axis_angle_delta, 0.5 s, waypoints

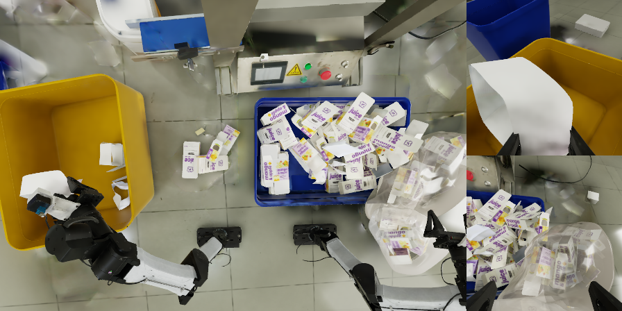R 218 -459 415, 75 -18 -64, -6 -98 20, 95. L 328 619 424, 56 68 -48, 73 -67 -10, 46. Camera 476 221 1063, -11 -6 -99, 0 -100 6

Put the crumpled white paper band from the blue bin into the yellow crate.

right position: 0.0 0.0 0.0
left position: 0.1 0.0 -0.3; rotation: -0.99 0.10 -0.01 0.5; gripper: 7.5
